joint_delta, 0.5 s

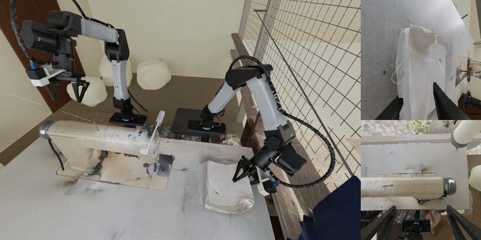R joints -13 78 99 -84 -6 -11, 277 -274 312, 46 0 -89, -1 -100 0, 93. L joints 42 116 70 -48 45 34, 329 364 32, 42 -56 -71, 2 -78 63, 44. Camera 693 194 603, -77 -12 -63, -16 99 0

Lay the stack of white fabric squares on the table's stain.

L527507554472460544512
